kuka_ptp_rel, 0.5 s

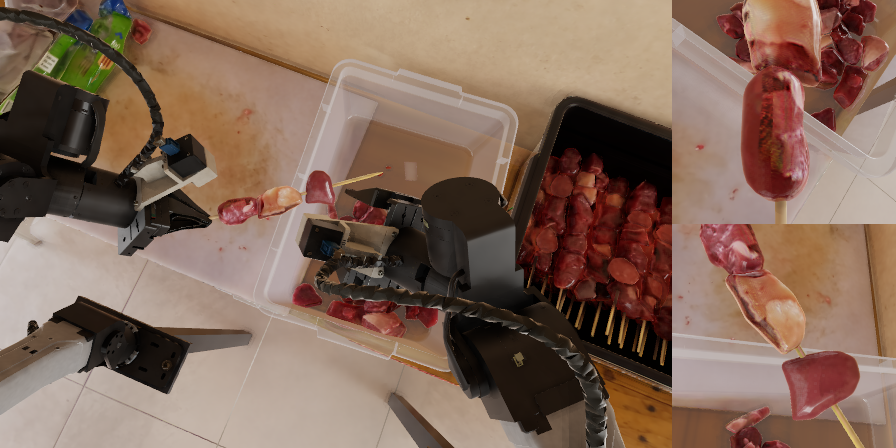R joints 43 86 77 -33 -23 -50, 266 27 260, 24 76 -61, 91 4 41, 68. L joints -1 63 62 -70 39 39, 211 200 220, 23 -63 -74, -76 -59 26, 3. Camera 148 -7 742, 23 9 -97, 38 -93 0

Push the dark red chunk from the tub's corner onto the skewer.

R: PTP_REL {A1 5.52, A2 8.60, A3 11.58, A4 -18.52, A5 11.15, A6 33.15}
R: GRIP(56.2)
L: PTP_REL {A1 0.29, A2 -8.30, A3 -4.14, A4 4.19, A5 -6.77, A6 -14.94}
L: GRIP(0.0)
